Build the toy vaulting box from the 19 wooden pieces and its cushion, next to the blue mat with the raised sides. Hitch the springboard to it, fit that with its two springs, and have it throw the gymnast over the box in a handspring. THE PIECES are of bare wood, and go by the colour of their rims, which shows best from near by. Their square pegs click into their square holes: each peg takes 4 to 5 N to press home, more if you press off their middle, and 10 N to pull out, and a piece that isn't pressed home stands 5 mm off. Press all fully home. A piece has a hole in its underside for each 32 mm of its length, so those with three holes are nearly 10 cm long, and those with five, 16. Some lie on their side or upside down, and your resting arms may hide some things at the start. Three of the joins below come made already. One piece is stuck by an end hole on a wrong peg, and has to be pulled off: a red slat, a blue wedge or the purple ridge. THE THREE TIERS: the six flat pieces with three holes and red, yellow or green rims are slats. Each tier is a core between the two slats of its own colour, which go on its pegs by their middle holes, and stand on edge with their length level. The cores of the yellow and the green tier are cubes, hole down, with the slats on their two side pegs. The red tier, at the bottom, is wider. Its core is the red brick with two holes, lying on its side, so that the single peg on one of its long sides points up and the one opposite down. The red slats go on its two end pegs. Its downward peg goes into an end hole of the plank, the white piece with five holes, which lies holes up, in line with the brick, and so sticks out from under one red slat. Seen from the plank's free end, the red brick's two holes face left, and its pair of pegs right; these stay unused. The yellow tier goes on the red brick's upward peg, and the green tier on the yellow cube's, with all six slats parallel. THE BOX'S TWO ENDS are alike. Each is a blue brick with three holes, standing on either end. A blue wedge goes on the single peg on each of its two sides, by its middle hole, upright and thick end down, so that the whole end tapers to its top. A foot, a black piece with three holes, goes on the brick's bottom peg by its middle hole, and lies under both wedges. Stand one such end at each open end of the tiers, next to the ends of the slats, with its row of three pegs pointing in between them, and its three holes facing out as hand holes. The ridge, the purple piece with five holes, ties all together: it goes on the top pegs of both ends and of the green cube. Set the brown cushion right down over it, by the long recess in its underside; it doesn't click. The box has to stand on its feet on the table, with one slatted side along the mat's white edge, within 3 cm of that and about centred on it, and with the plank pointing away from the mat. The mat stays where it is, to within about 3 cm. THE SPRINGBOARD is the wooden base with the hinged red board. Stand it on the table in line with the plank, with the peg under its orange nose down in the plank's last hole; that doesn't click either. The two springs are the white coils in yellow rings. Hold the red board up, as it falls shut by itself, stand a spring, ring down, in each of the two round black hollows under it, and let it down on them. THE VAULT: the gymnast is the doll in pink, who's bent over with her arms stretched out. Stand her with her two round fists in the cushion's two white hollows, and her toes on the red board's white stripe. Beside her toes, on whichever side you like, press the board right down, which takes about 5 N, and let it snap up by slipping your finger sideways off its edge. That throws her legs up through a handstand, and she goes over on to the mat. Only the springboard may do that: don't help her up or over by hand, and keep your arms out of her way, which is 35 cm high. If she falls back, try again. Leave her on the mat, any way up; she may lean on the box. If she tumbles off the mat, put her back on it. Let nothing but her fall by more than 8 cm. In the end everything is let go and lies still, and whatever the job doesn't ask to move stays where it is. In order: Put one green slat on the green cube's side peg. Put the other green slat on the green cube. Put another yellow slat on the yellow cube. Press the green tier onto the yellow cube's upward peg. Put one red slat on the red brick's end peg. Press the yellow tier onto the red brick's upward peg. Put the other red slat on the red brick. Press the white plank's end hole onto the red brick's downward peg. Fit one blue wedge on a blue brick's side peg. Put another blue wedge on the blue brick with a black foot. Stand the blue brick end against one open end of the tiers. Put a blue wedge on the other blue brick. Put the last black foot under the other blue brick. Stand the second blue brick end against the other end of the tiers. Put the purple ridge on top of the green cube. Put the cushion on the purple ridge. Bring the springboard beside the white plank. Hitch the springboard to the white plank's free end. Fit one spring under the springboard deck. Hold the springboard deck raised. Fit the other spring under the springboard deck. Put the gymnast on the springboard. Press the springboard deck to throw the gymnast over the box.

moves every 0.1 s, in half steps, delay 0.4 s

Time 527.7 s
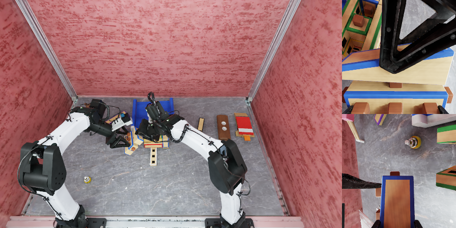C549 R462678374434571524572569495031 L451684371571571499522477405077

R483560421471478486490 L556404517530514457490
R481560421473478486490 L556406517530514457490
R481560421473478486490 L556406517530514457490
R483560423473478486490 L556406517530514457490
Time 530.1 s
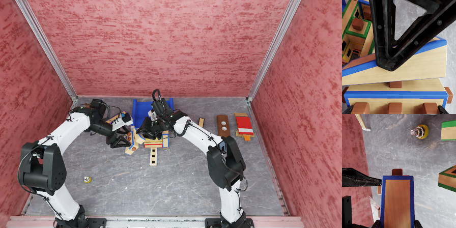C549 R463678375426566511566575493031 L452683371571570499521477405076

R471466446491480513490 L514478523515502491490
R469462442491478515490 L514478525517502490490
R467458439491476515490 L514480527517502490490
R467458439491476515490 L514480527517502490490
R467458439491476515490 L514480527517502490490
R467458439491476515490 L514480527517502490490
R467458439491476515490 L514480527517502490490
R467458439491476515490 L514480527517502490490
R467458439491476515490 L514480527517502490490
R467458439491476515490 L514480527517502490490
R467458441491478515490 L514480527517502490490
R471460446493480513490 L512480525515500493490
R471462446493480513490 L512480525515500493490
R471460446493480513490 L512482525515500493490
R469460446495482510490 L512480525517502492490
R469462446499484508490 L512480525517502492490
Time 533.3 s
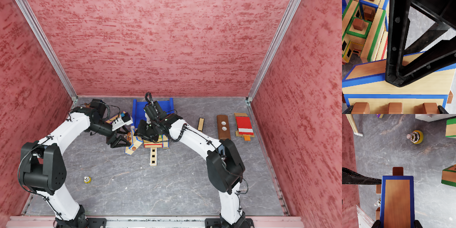C549 R460678373434572520574568498031 L452683371572569499522476405076

R495548446481484494490 L543422514527512468490
R495554440477482494490 L548414516529512463490
R495558436476480496490 L552410516531514461490
R493554436473482486490 L550410516529514461490
R488552435472486476490 L549410514529514461490
R492556432474492482490 L549410514529514463490
R494564430479498490490 L547412514531514465490
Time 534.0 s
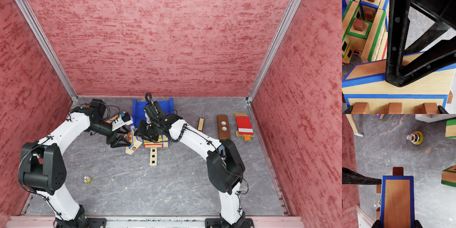C549 R460678373433572520573568498031 L452683371572569499522477405076

R492566430479498494490 L547416514531514467490
R490564433485488487490 L547416514531514467490
R487560437488478481490 L544414516529510465490
R487560439483480483490 L544414518527510466490
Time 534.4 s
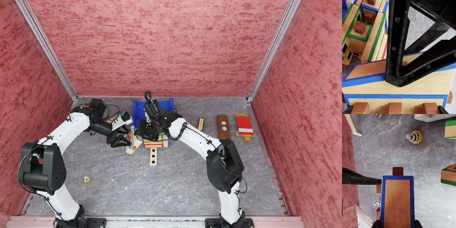C549 R461678373434573520574568497031 L452682371574568499521476405076

R487560439477482486490 L544414518527510466490
R487560439475482486490 L544414516527510466490
R487560439475482486490 L544414516527510466490
R487560437477482488490 L544414516527510466490
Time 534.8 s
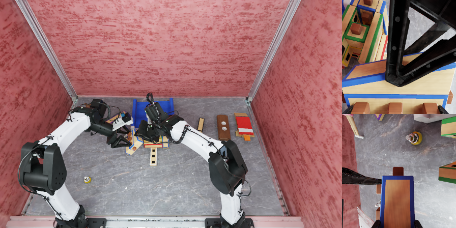C549 R461678372434572523573568497031 L453683371573568499519477405077

R487560437477482488490 L544414516527510466490
R487560437477482488490 L544414516527510466490
R487562437477482488490 L544414516527510466490
R487562437477482488490 L544414516527510466490
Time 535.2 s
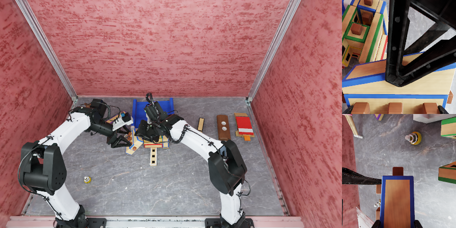C549 R461678372435573522574567497031 L453683371573568499520477405077

R487560437477482488490 L544414516527510466490
R488550449481484490490 L537426515524508470490
R488540459485486491490 L529440514520506476490
R491532467489488493490 L525450512516504481490
R492524475492490495490 L519460508513504485490
R494514482496492496527 L513470507509502489490
R495506490500494496527 L506480503507500493490
R498500498502496498524 L502486502504498496490
R510492519508504497500 L491502493496496504490
R517492529508506497500 L489504489494496504490
R517492529508506497500 L489504489494496504490
R522486526508506497500 L491504489494498504490
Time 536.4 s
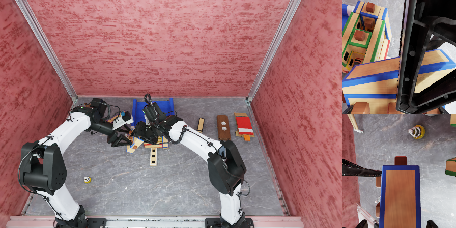C549 R458678369433572518573568499056 L454681373575566501519480404077

R528480526508506497500 L493502487494498504490
R540468521508506497500 L493502487494498504490
R548458516508506497500 L491502487494496504490
R563442511508506497500 L489502485492496505490
R573426506512506497500 L486500481493494507490
R592436516517512492500 L480492472491492509490
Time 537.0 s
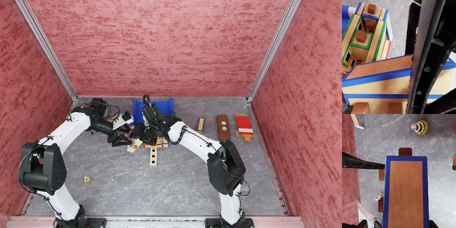C549 R459678369433573518574568499056 L454681373575566501519480404077

R603458527523514486500 L475486462489488513490
R612486537524518480500 L468482453487486515490
R614516546524522474500 L468486457489486515490
R611530553526522470500 L471496462487488515490
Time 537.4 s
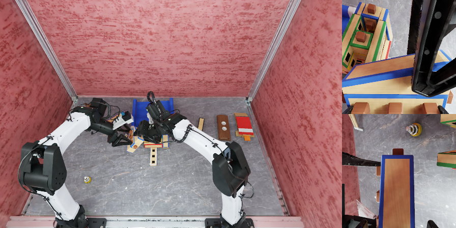C549 R466672369434572520574568499056 L454681372575566500519479404077

R609532557529524469500 L471506470487488515490
R582512549528518478500 L474512474487490513490
R581504551530518477500 L476510476491490511490
R583500557532520477500 L476508478493492511490
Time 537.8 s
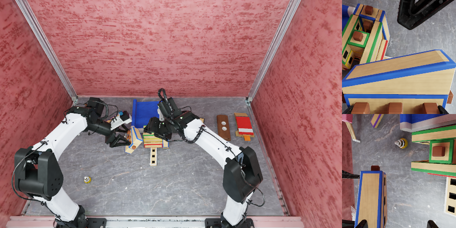C549 R479673373441576529579562499056 L452677369573568502522479405077

R598510562534524473500 L478506478493492511490
R583504553528520478500 L478504482493492511490
R585504555530520475500 L478506482493492511490
R587502557530520475500 L478504482495494510490
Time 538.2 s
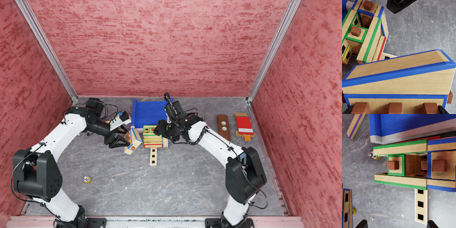C549 R487679377450579537584554498056 L451677368572569501524477406077

R601512560532524471500 L478504482495494510490
R610514563531526467500 L481504484495494510490
R612512565531526465500 L481504484495494508490
R608506565531526465500 L481504484495494508490
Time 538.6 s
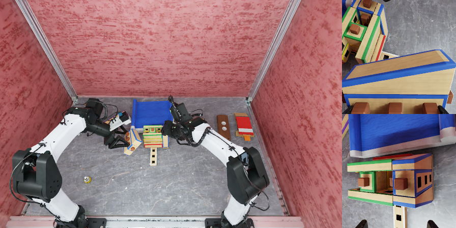C549 R496685381460580545589546497056 L451677367572569501524476406077

R610510565529526463490 L481502484497494508490
R614518563525526460490 L481502484497494508490
R613526559523526460494 L481504484495494508490
R615538554519528458500 L481504484495494508490
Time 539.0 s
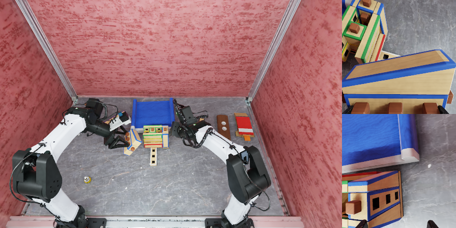C549 R508691388475580555593535493056 L451678367572570501525476406077

R614544546515526459500 L481504484495494508490
R606538541513526461500 L481504484495494508490
R595526536513524467500 L481504484495494508490
R583522529514520471500 L483504485497494508490
